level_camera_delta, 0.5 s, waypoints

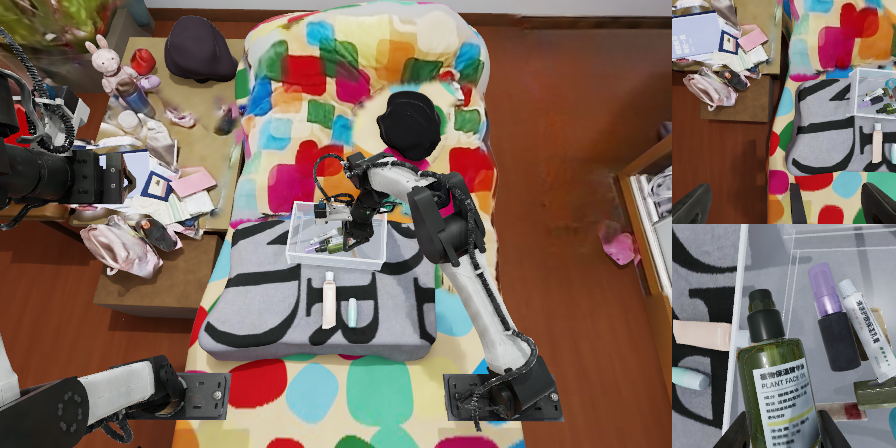R 31 886 397, -36 86 -36, -5 37 93, 41. L -349 471 306, 0 88 48, 100 -1 0, 94. Camera 964, 1 89 45, 100 -1 0

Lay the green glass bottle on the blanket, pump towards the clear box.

R499469507503499502494 L500500500
